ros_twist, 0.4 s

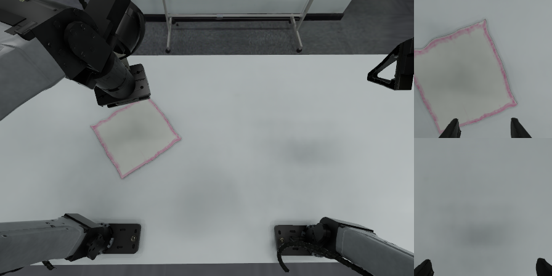R 274 -322 321, 50 -1 -86, 0 -100 1, 93. L 323 183 189, 34 11 -93, 29 -96 0, 46. Camera 61 3 557, 39 0 -92, 1 -100 0

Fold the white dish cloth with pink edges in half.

right_twist: {linear: {x: 0.000, y: 0.000, z: 0.000}, angular: {x: 0.00, y: 0.00, z: 0.00}}
right_gripper: {position: 0.093}
left_twist: {linear: {x: 0.040, y: -0.102, z: -0.170}, angular: {x: -0.01, y: 0.10, z: 0.42}}
left_gripper: {position: 0.046}
